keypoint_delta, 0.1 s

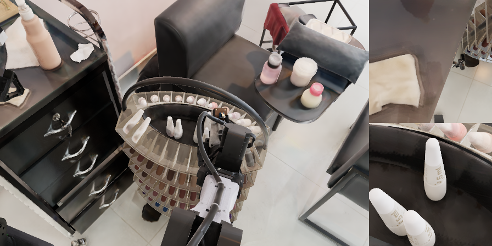R 75 739 417, -9 62 78, 100 6 6, 13. L -396 526 435, 14 89 43, 95 0 -33, 92. Camera 1522, 0 84 54, 100 0 0

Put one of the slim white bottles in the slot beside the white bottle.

R503513493500500499489502498 L500500500
